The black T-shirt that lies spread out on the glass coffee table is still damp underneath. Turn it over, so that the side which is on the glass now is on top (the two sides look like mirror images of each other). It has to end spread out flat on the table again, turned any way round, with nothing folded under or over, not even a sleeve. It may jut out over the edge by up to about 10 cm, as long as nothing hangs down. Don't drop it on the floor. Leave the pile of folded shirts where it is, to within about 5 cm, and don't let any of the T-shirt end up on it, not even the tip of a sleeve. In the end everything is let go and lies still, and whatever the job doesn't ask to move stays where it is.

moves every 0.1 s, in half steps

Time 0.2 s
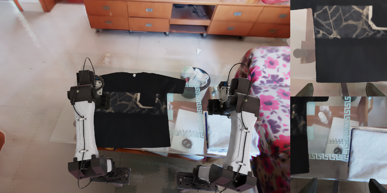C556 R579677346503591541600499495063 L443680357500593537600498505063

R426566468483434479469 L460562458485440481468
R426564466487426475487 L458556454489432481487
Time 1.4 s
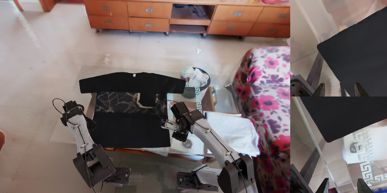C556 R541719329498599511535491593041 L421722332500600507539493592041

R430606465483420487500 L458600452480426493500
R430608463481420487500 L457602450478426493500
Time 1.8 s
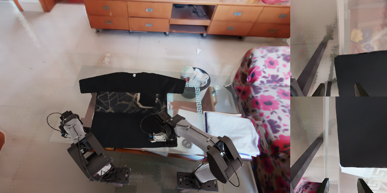C556 R532734324502600501500499600041 L416737325504600497507503600041

R496508496500484500500 L494504492498486502500
R496504498502490500500 L492500498500492504500
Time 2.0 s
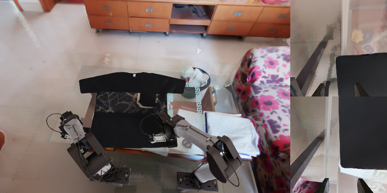C556 R532734324502600501498499600041 L416737324504600497505503600041

R496504498502492500500 L494500498
R498504498502494500500 L494500498
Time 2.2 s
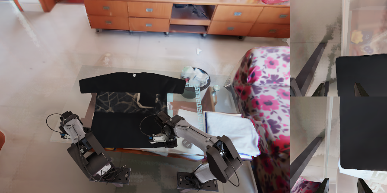C556 R532735324502600501496499600041 L416737324503600497503503600041

L496500496
L496498498
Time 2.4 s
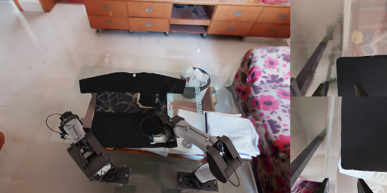C556 R532735324502600501495499600041 L416737324503600497503503600041

hold
hold
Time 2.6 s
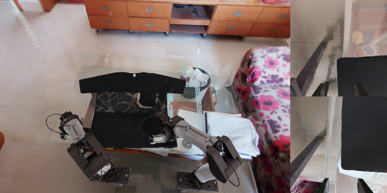C556 R532735324502600501495499600041 L415737324503600496502504600041

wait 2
R498518506 L500518502
R498532510 L500534502
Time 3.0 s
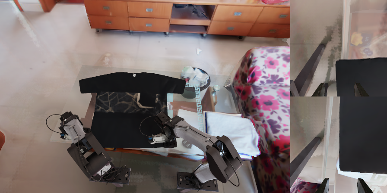C556 R531736325501600503495497600041 L415739324501600498502502600041

R502542508 L504540498
R506542504494500496500 L506538496496500496500
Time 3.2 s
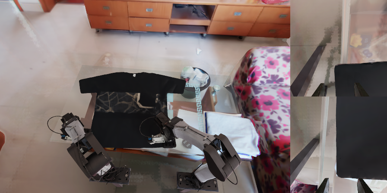C556 R531739325501600503494497600041 L415741325500600499502501600041

R508530502494502496500 L506530496496500494500
R506524502 L506528494496500494500
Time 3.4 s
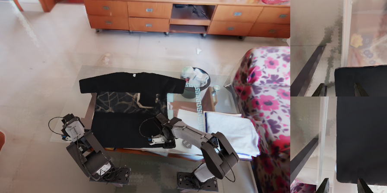C556 R531741325501600503493498600041 L415743324500600499502501600041

R506522502 L506526496496500496500
R506524500 L506526496496502494500
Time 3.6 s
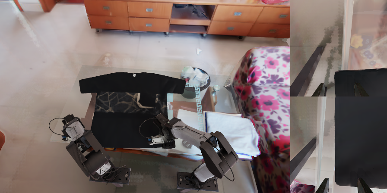C556 R530743326501600503493497600041 L415745324500600499502501600041

R508524500 L506526496496502494500
R508524500 L506526498496502496500
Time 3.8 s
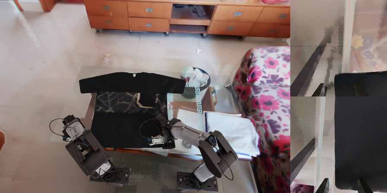C556 R530744326501600503493497600041 L414746324500600499502501600041

R508524500 L508526496496502496500
R508520500 L508522496496502494500
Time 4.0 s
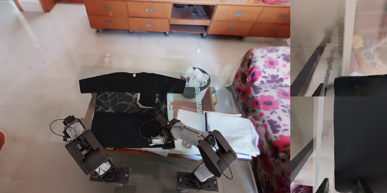C556 R530745326501600503493497600041 L414747324500600499502501600041

R508514500 L508516496496502494500
R508512500 L508512496496502494500
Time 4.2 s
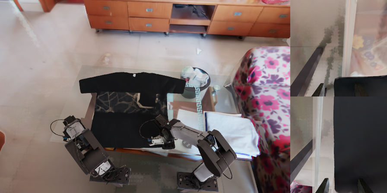C556 R530746326501600503493497600041 L414748324500600499502501600041

R508510500 L508510496496502494500
R508510500 L508510496496502494500
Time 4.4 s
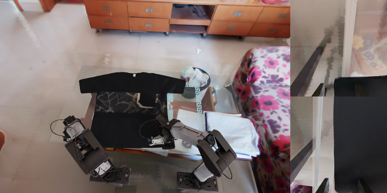C556 R530746326501600503493497600041 L414748324501600499502501600041

R508510500 L508510496496502494500
R508510500 L506508498
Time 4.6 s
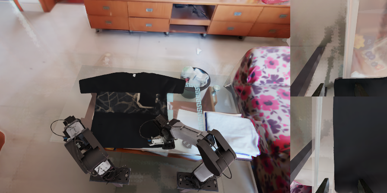C556 R531746326501600502493498600041 L415748324501600498502502600041

R508508498 L506506498
R506506498 L504504500
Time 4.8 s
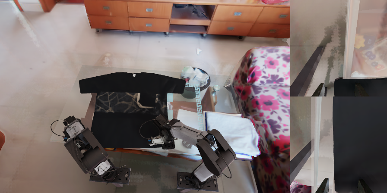C556 R531746326501600502493498600041 L415749324501600498502502600041

R506506498 L504504500
R506506498498502498460 L504504500498502498460
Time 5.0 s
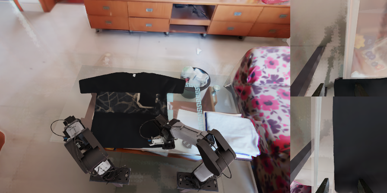C556 R531746326501600503494497600029 L415749324501600498502502600030

R506506498498502498460 L504502500498502498460
R506508494496502498484 L504502498498502498483
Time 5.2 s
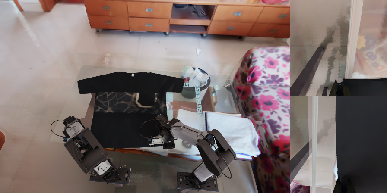C556 R531746326501600503494497600008 L415749323501600497501503600009

R506508494496502498493 L504502502500500498493
R508506494496502498493 L506502502500502498493
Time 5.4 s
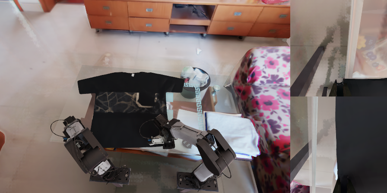C556 R531746326501600503494497600008 L415749323501600497501503600009

R506504494496502500493 L506502502502502498493
R506500494 L506496502
R506500494 L506494502
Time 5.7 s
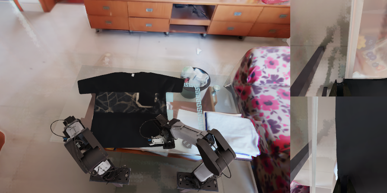C556 R531746326501600503494497600008 L415749323501600497501503600009

R506498494 L506494504
R506498494 L504492504
R506498494 L504492506
R504498496 L504492506
R504496496 L504490506
R504496496 L502490506
R500500500500500500493 L500500500500500500493
hold
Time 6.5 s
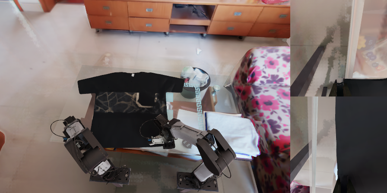C556 R531746326501600503494497600008 L415749323501600497500503600009

hold
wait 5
R511456511502500502493 L501456516504500496493
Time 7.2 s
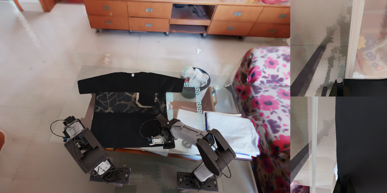C556 R531746326502600502494498600008 L415748323502600495500505600009

R517414525506502506493 L504414534508500494493
R514374545519502513493 L501378556520498495493
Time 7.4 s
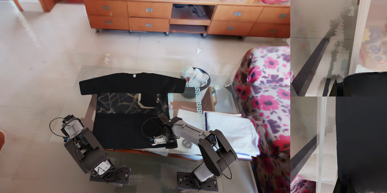C556 R534742326503600498494502600008 L418742322509599493501507600009

R503348566533504520493 L490362579532494504493
R509342564543506518493 L498358580542492506493
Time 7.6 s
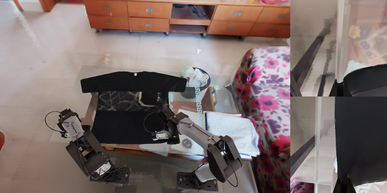C556 R535731330498600505495495600008 L418732328510600500499500600009

R521346557547510514493 L512360574546490504493
R535348550550510508493 L525360569550492502493
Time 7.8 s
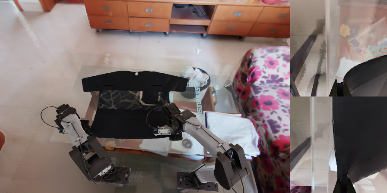C556 R536721333494599515498485599008 L419722332509599510497490599009

R544348548554510503493 L535358566552494501493
R556348543556510501493 L547358564552496499493
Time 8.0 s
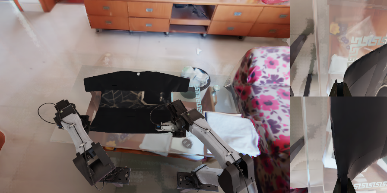C556 R539711336493596526501474597008 L422712336508597521496479598009

R564348537556510499493 L555358559554498499493
R570348533556510497493 L561358557556498497493
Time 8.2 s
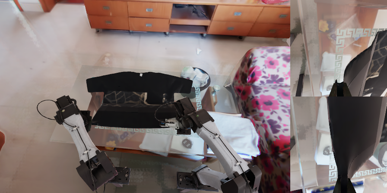C556 R543701339493592538505462592008 L426703341508594533496467594009

R571348526556510495493 L565358551554496495493
R571346520556508495493 L566354541554496493493
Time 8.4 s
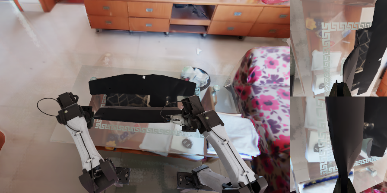C556 R548691341494587550508451587008 L431693345508589545497455589009

R571344513556508493493 L564352535554496493493
R568340505556504493493 L561350527552492493493
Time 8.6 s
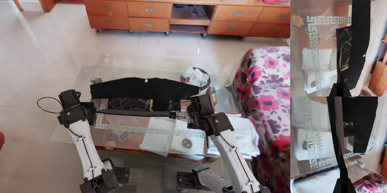C556 R553681343495580560509440580008 L436683348508583556497444583009

R564340497554500493493 L557348523552486493493
R562338493552498495493 L555346519550478494493
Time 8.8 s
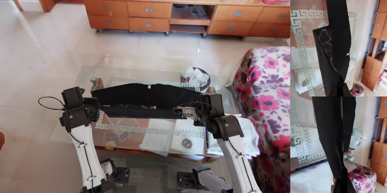C556 R559671344498571570510431571008 L443672350509575566498434575009

R555338487550496498493 L549348514546472492493
R545338486548498498493 L538348508544470492493
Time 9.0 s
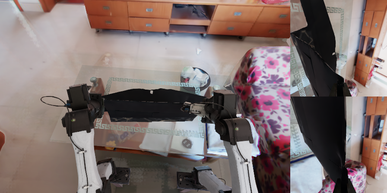C556 R565660345501563578510423562008 L449661352509567574497426567009

R537340482546498498493 L528348507544470492493
R529340481546504498493 L518346507546478492493
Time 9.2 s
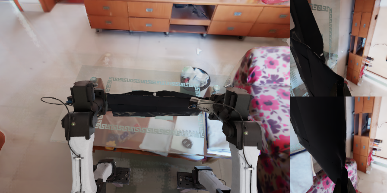C556 R569648345503554584511416553008 L453649352508558581494419559009

R523342483546506498493 L513348511546484492493
R515342481550508498493 L504348510548488494493
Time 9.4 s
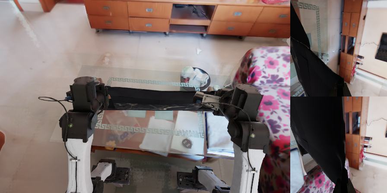C556 R571637346504544590511411544008 L455638354507549587493413549009

R513338479552508495493 L502344506550492494493
R507344476552506495493 L496350500550494494493
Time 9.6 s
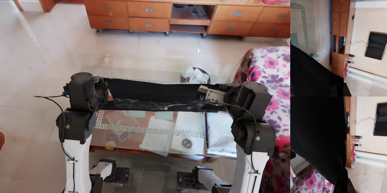C556 R572626347505533594511406532008 L456627355507538592492408538009

R507350474552504497493 L496358496550494494493
R507372474546504498493 L496378494544496494493
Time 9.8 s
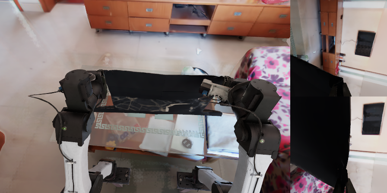C556 R572616347506521597510403521008 L456617356507526596491404527009

R505386472542502498493 L496392492540496494493
R501406472536502498493 L494408492534496496493
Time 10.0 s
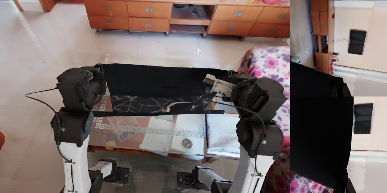C556 R573609348507513599510401512008 L456610356507518598491402518009

R499414470532502498493 L494420492530496497493
R498428468526502499493 L494432490526496497493
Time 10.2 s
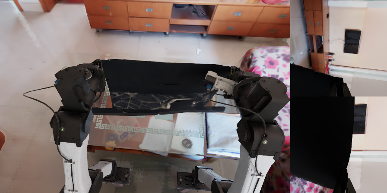C556 R573606348507508599509401508008 L456607357507513599491401514009

R500434468524502499493 L494440490522496497493
R500448466520502499493 L491454488518496495493
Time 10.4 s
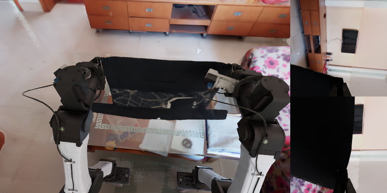C556 R573603348507505600509401504008 L456604357507510599490401510009

R498456466518502499493 L491462488514496495493
R498460464516502499493 L493468486512496495493
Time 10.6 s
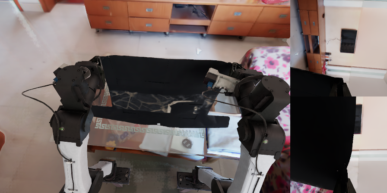C556 R573603348507504600509400503008 L456603357507509599490401509009

R498464464514502499493 L495470486512496495493
R500466464512502499493 L493470486512496495493
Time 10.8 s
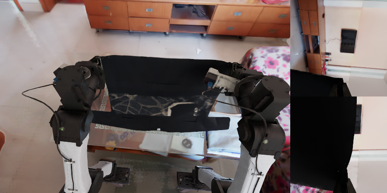C556 R573602348507503600509400503008 L456603357507508599490401509009

R500466464514502499493 L491470486512496495493
R498468468512502499493 L491474486508496496493
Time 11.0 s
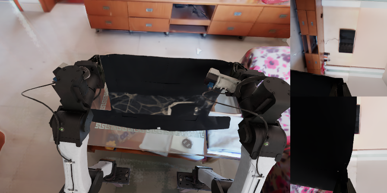C556 R572600346507501600509400500008 L456601357507506600490401506009

R499478476508502500493 L495480488506496498493
R503488488 L496490494
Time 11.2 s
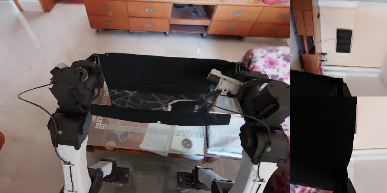C556 R572598344507497600508400497008 L456598355507503600489401504009

R506498498 L494504504
R504504504 L496506504
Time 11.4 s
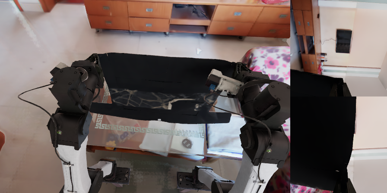C556 R572597344507497600508400496008 L456598355506503600489401504009

R504504504 L498506504
R506504504 L496506504
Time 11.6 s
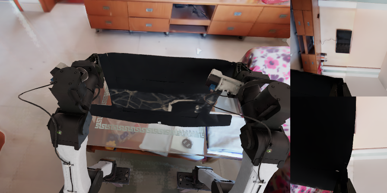C556 R572597344507497600508400496008 L456598355506503600489401504009

R504504504 L496506504
R502504502 L498504504
